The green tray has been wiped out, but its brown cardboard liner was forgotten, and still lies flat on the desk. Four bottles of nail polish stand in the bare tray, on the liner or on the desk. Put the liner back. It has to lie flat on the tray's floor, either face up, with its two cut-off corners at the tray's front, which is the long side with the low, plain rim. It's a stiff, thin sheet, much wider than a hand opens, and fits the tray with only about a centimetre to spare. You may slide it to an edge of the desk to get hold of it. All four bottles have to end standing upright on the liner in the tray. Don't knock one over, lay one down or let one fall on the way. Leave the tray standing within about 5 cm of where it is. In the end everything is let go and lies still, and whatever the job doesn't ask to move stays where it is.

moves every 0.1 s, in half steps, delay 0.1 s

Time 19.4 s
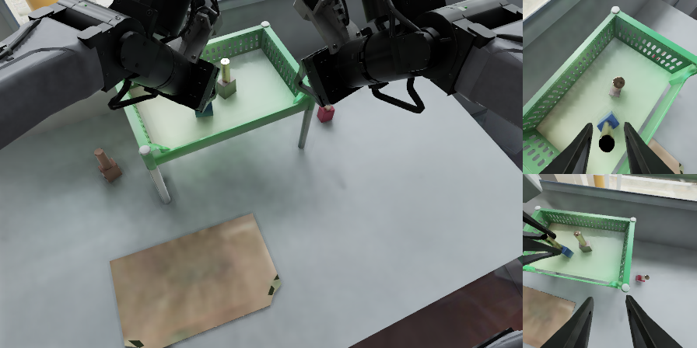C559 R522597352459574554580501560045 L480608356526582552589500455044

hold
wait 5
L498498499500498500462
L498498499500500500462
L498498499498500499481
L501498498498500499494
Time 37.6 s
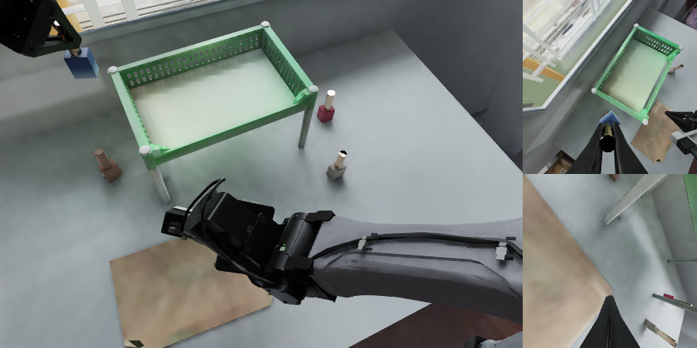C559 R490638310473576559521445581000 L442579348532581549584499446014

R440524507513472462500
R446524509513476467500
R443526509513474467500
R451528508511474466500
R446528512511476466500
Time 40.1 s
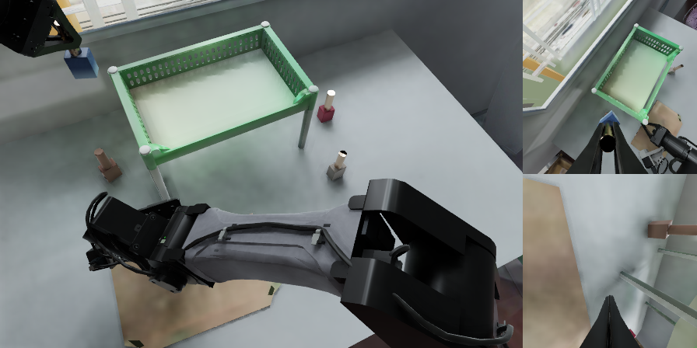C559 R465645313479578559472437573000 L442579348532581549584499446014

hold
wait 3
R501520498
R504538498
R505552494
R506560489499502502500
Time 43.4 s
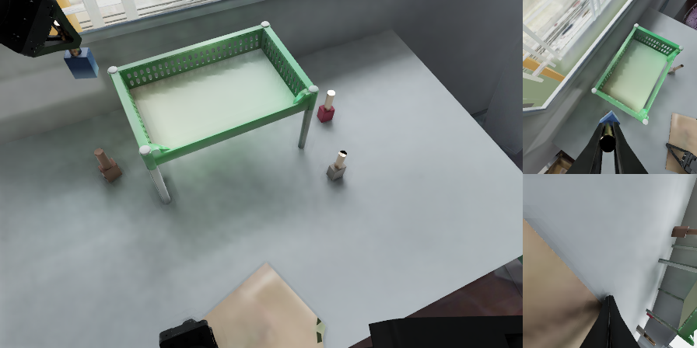C559 R476653273476573564475432569000 L442579348532581549584499446014

R538512486489500492500
R537512488489500492500
R537512488489500492500
R531512489490500493500
R526512489490502493500
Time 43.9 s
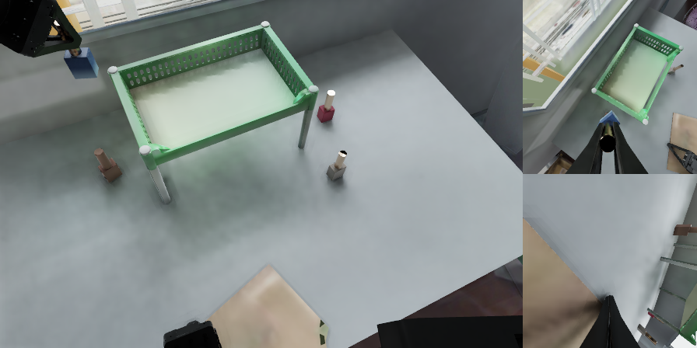C559 R478653272476574563474433570000 L442579348532581549584499446014

R523512492492502494500
R518510493495500494500
R515510494495500494500
R514510495495500494500
R511510496496500495500
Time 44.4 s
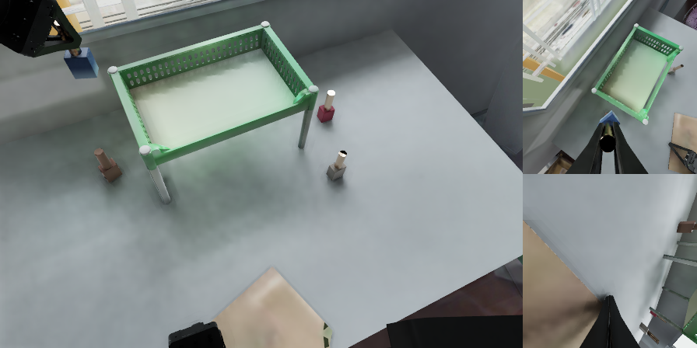C559 R480653271477575561475434571000 L442579348532581549584499446014

R510510497496498495500
R510510497496498495500
R514510491496498495500
R518510486496498495500
R517510488
R514510491
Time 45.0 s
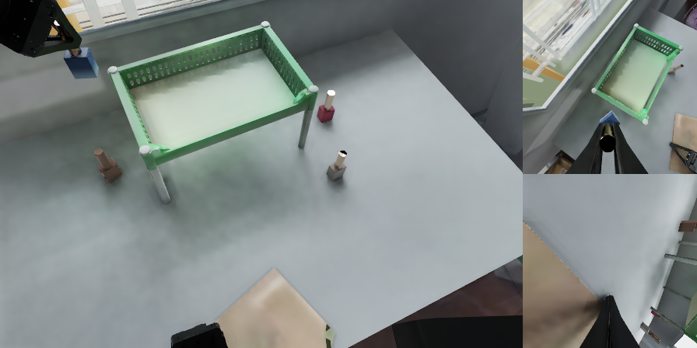C559 R481653271477576561474435572000 L442579348532581549584499446014

R501488506501500498500
R491466518503502500500
R490438517
R484410515
R485392496507500510540
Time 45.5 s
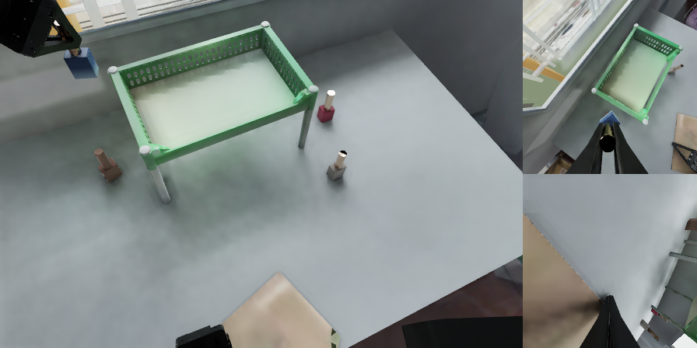C559 R484652269482579558470439573000 L442579348532581549584499446014

R486380482510500517540
R502402461515498516531
R511428446521496516507
R510446457522498517500
R521456466527500518500
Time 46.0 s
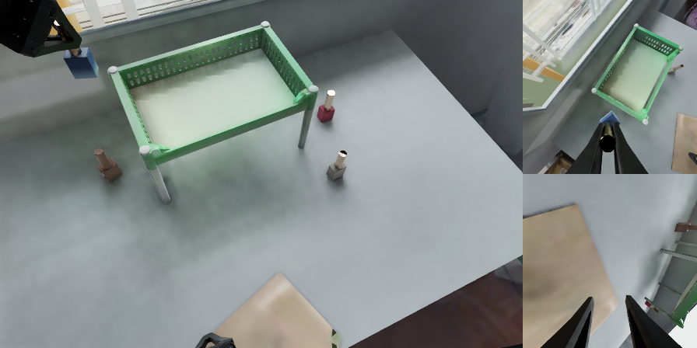C559 R488642260480579557465440571045 L442579348532581549584499446014

R529458469527500521500
R522454474526500522500
R523452467528496526500
R524452468529494532500
R522456474527494531500
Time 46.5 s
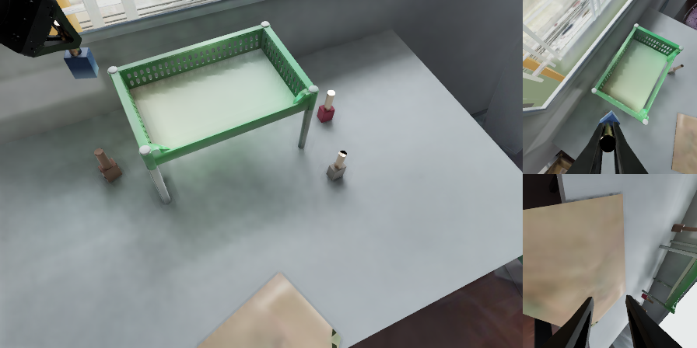C559 R499641249477574563460434564045 L442579348532581549584499446014

R528454473527490533500
R528452473528486539500
R515452484522490537500
R512452481521482541500
R509452482521478548500
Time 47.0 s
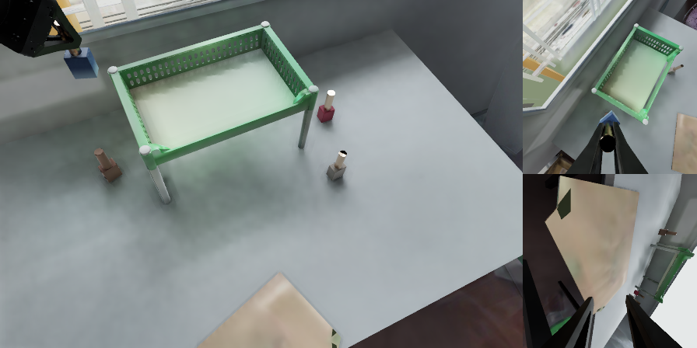C559 R511641242466565568457425551045 L442579348532581549584499446014

R522452477523470552500
R523452462519464557500
R518452463515464559500
R517454465515464559500
R501476476510476550500
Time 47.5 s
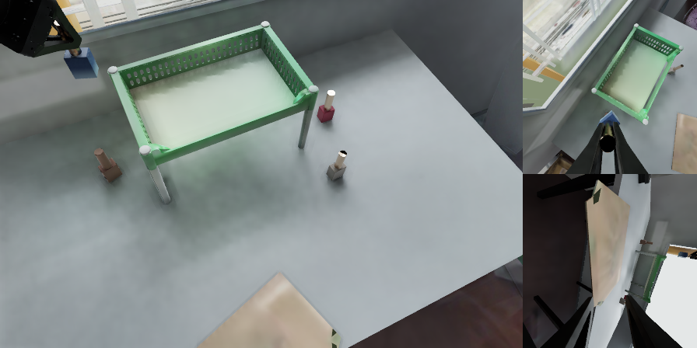C559 R522639237442550564461414532045 L442579348532581549584499446014

R485494484505486539500
R476508489504494531500
R472502484498494529500
R468502479494492528500
R466502479494492525500
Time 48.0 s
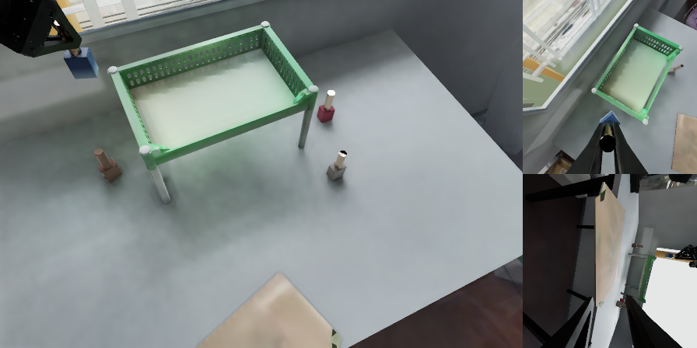C559 R525642237434541563467409525045 L442579348532581549584499446014

R466504479496492525500
R466504479498492523500
R467502480499492522500
R466502482500492520500
R466502482500492520500
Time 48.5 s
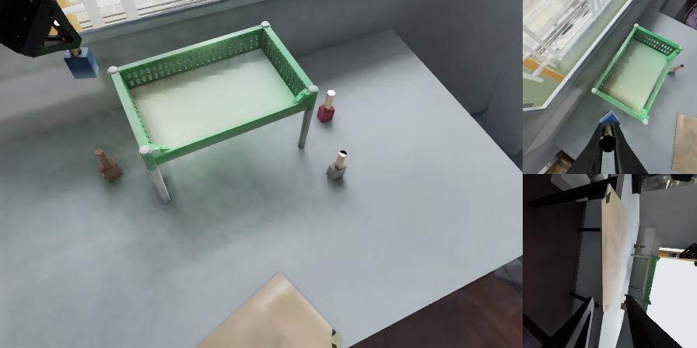C559 R525646237433541562469409527045 L442579348532581549584499446014

R466498482503492520500
R468490483503492520500
R469486481503492520500
R469482481503492520500
R470482483503492520500
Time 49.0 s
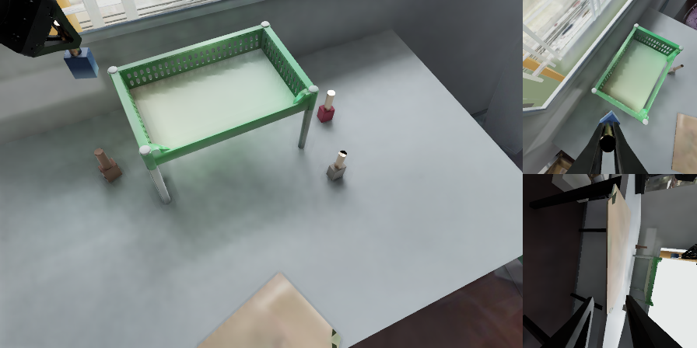C559 R525648237433541562469409527045 L442579348532581549584499446014

R469482484503492520500
R472484484501494518500
R478484486502494514500
R484486488502496511500
R487490490500498507500
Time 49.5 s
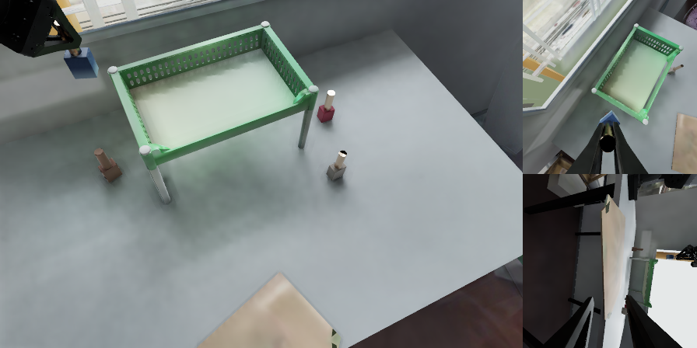C559 R522647236429537560474407526045 L442579348532581549584499446014

R493494492
R497498498
hold
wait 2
R489512514
R474524528
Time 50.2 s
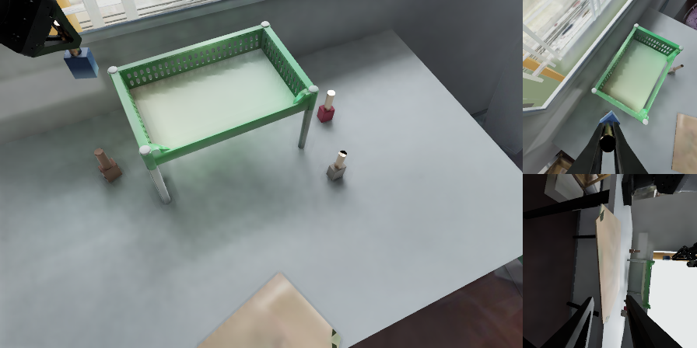C559 R520646235428535560476406526045 L442579348532581549584499446014

R464532541
R458532536
R451522515495492506500
R445510503493490510500
R448502499493490510500
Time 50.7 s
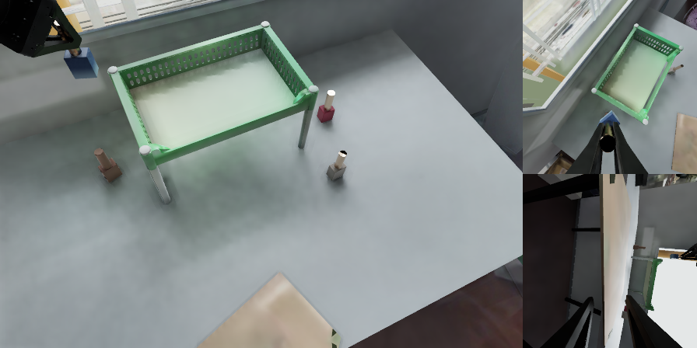C559 R516653245431536563473407524045 L442579348532581549584499446014

R456498499494490508500
R465496493492490507500
R473498489492492504500
R481500488490492503500
R490504490492494501500
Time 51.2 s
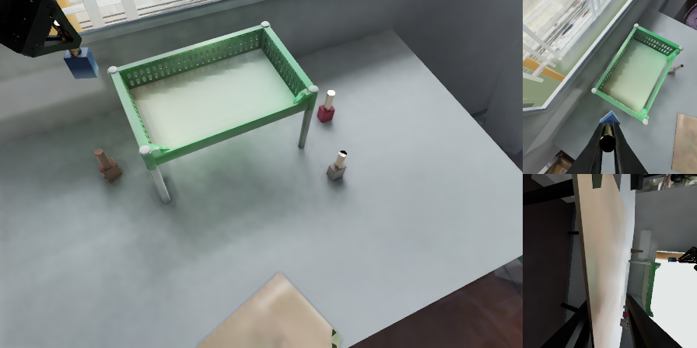C559 R510652247429533563476406522045 L442579348532581549584499446014

R493488492492494501500
R495472496493494500500
R495460496492494501500
R497456498493494500500
R502470501495494496500
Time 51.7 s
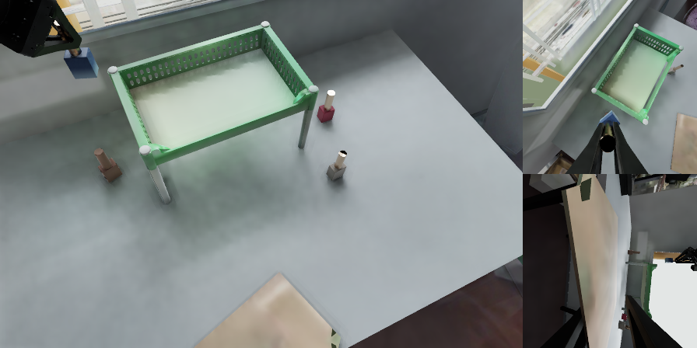C559 R508647247428532561479405524045 L442579348532581549584499446014

R505480504499494492500
R506490502499494492500
R506494499496494492500
R505500496495496494500
R502502497494496495500
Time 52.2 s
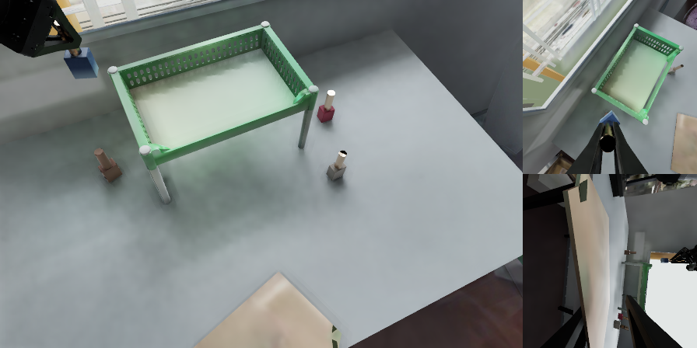C559 R508642248428532561477405523045 L442579348532581549584499446014

R502502494494496498500
R499500492492496501500
R497498490490496503460
R498498493490496503460
R499500494493498502476
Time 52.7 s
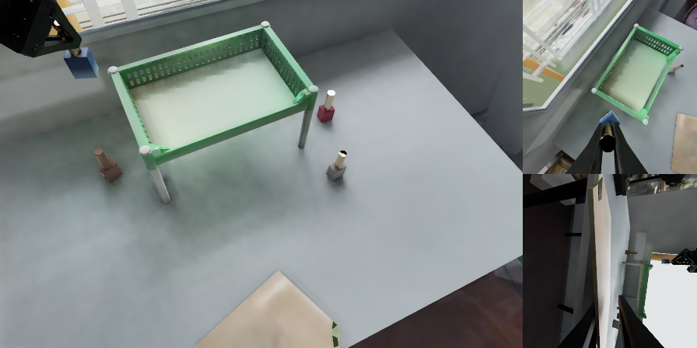C559 R508642248428534561475406523015 L442579348532581549584499446014

R501504496
R503506500
R503506500
R503504500
R503504500
R502458504
R504410508
R500366517
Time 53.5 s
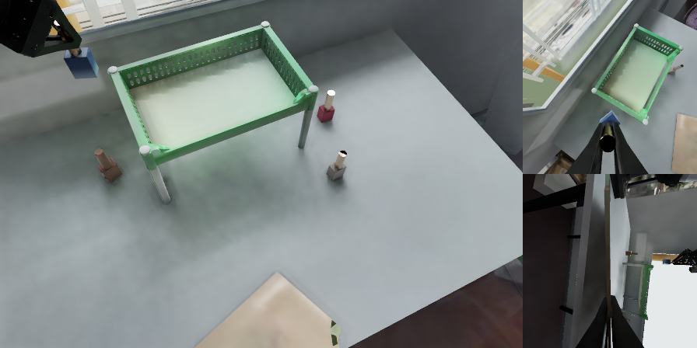C559 R508640247427535559476406526004 L442579348532581549584499446014

R497348528
R496360552514508491497
R498376569525512484497
R493386585528516483497
R488386592527518488497
